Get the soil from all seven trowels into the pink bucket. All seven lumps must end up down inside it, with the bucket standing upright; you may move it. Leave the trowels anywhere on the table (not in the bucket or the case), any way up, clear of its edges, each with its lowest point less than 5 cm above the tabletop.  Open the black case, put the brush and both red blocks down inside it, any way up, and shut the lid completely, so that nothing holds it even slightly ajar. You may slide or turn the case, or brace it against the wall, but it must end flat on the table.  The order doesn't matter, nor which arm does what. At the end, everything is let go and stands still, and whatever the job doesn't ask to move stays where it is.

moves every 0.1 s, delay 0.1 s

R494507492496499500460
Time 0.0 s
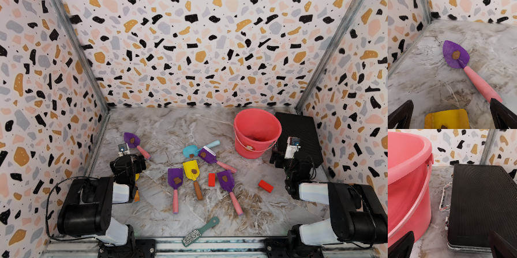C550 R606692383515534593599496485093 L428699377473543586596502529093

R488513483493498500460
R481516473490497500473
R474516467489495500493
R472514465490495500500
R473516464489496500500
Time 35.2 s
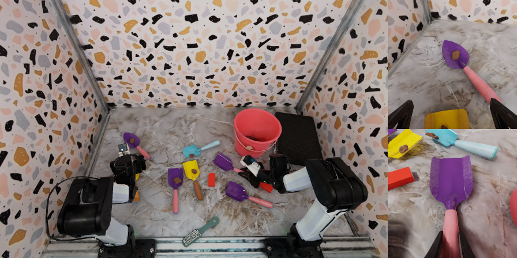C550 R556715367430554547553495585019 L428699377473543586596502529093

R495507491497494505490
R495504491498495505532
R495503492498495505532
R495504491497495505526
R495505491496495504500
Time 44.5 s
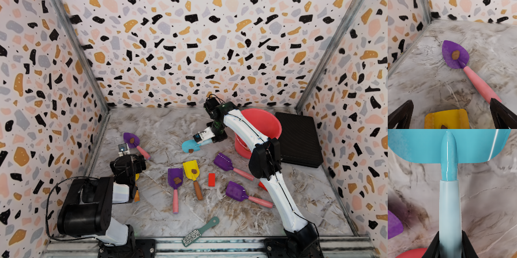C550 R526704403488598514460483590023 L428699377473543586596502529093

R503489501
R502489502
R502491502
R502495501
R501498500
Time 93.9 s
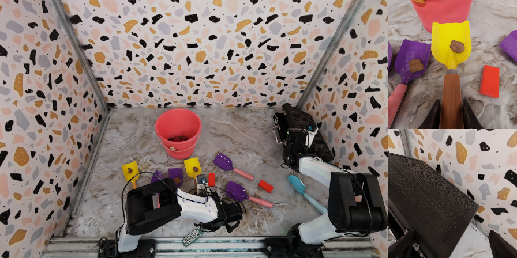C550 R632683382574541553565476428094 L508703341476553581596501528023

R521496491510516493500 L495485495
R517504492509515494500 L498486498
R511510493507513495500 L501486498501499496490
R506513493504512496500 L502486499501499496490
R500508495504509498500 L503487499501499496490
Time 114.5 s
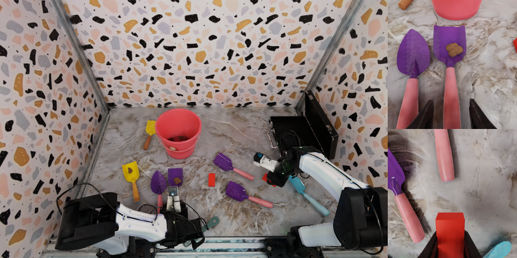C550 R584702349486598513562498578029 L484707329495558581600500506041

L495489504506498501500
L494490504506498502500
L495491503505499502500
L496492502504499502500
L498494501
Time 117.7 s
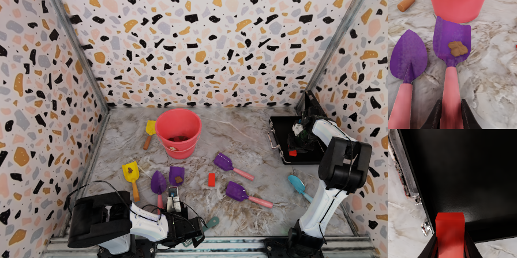C550 R623706390503598520598501480029 L485708332496553585600497507020

R523536510501508498490 L495471499499500505490
R516531502500505498490 L493485499499500506490
R510526495498503498490 L495491499499500505490
R507517493498502498490 L499493500
R506511495498502498490 L502492501
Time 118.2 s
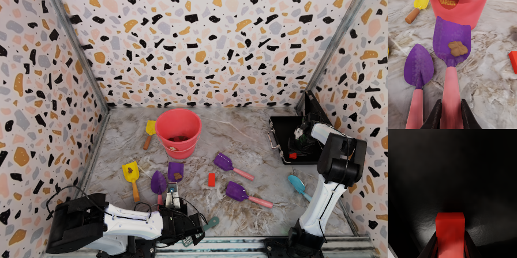C550 R628716393504598520596502472029 L483701332494554584600501507020

R507508496498502498522 L504492501
R506508495498502498522 L505492502
R506508495498502498520 L504493501
R506507495498502498500 L502495501
R505507494 L501498500
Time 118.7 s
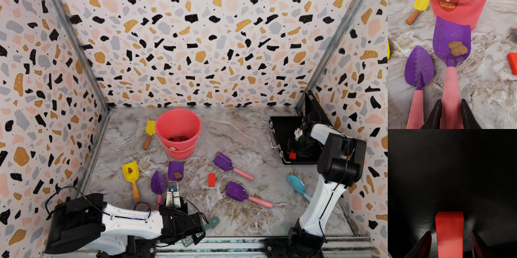C550 R628717393505598520596501472050 L484699332494554584600500507020

R504506494
R499489496
R496473497
R494464498
R491451497
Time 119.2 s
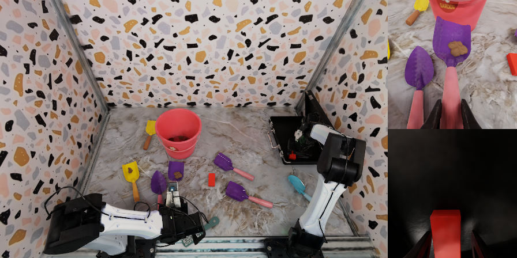C550 R628718392506598517596500471050 L484699332494554584600500507020

R486441496501500500500
R483440495
R473447495503499499500
R464459492504498499500
R461467491504498499500
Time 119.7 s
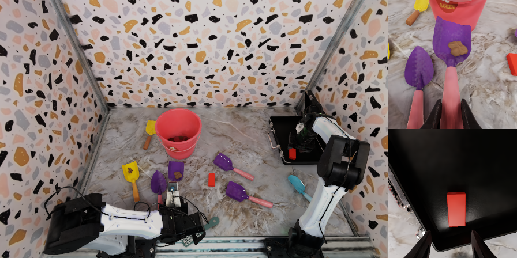C550 R623704391506598517595499470050 L484699332494554584600500507020

R458477487503498500500
R459484485502499500500
R459488483502499500500
R457489484502499500500
R458487486504499500500
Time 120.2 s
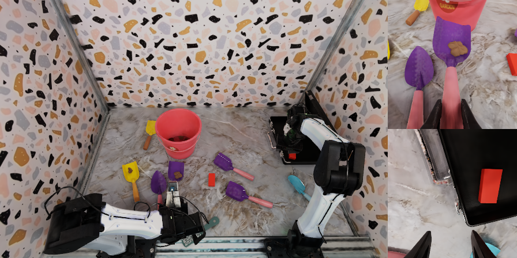C550 R606701385505599515597499474050 L484699332494554584600500507020

R459487487505499500500
R459487487505499500500
R459487487505499500500
R459488488504499500500
R459488487504500501500
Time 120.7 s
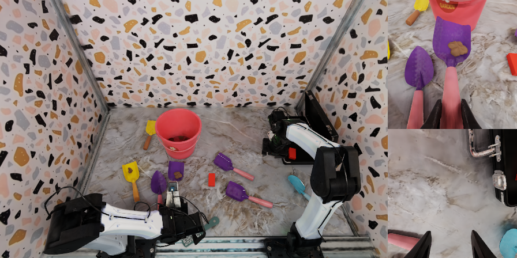C550 R589701379505599515598498479050 L484699332494554584600500507020

R459489487504500501500
R460489486504500501500
R460489486504500501500
R460489486504500501500
R460489485504500501500
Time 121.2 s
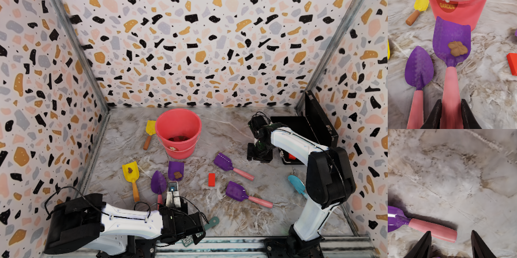C550 R572702373504599515598498483050 L484699332494554584600500507020

R460489485504500501500
R460490485503500501500
R461490485503500500500
R460491486503500500500
R459491488503499500500
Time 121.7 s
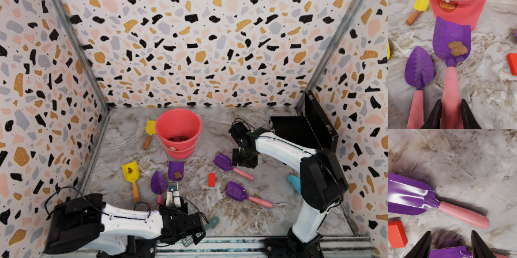C550 R556702367504599516599499486050 L484699332494554584600501507020

R459493489
R460494488501500500500
R460495487501500500500
R461494487501499500500
R474493492
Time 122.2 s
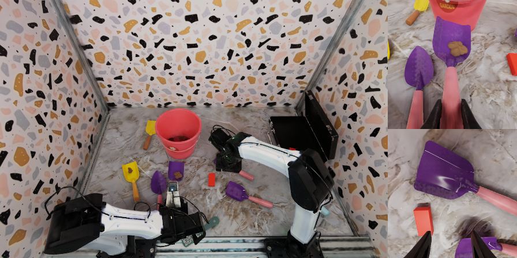C550 R537703361502598518600500490050 L484699332494554584600500507020

R478497494
R482500496502500500500
R481502496
R479501495
R480498498
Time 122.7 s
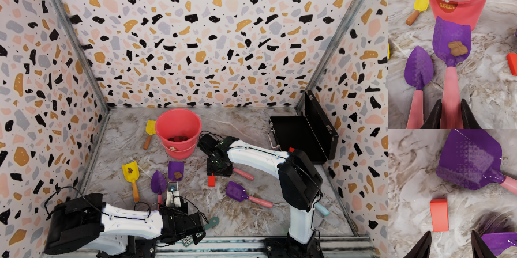C550 R529705357503599517600499492050 L484699332494554584600500507020

R483496501503499502500
R487495502503499502500
R492497502
R494499502502500500500
R496502501
